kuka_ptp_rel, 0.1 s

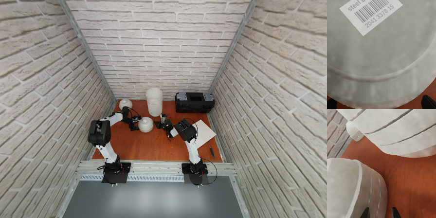R joints 34 126 51 59 -19 37, 403 26 38, 57 77 -28, 47 -59 -66, 23. L joints -2 106 68 -42 33 71, 357 201 55, 12 -55 -82, -97 -24 2, 93. Camera -112 -50 877, 64 0 -77, 1 -100 1

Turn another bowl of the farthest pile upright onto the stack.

R: PTP_REL {A1 -0.01, A2 0.00, A3 -0.07, A4 0.11, A5 0.00, A6 0.05}
R: GRIP(24.1)
L: GRIP(93.2)
